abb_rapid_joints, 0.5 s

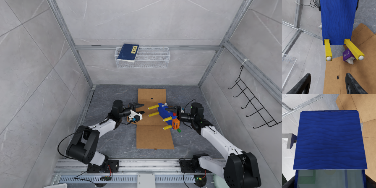R joints 9 66 37 1 -62 88, 265 -114 214, 28 94 -22, -45 -7 -89, 84. L joints -22 86 39 34 51 73, 321 46 202, 31 -94 -13, -47 -4 -88, 55. Camera -114 64 889, 64 -1 -77, 0 -100 1
T_ROB_R: MoveAbsJ [8.9,65.9,36.7,0.8,-62.4,88.3], vmax, fine, tool0;
T_ROB_R: g_MoveTo 84.0;
T_ROB_L: MoveAbsJ [-21.6,86.0,39.5,34.2,51.0,72.8], vmax, fine, tool0;
T_ROB_L: g_MoveTo 55.2;

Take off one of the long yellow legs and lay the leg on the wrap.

T_ROB_R: g_MoveTo 70.4;
T_ROB_L: MoveAbsJ [-22.6,83.1,35.7,37.6,48.4,72.2], vmax, fine, tool0;
T_ROB_L: g_MoveTo 55.5;
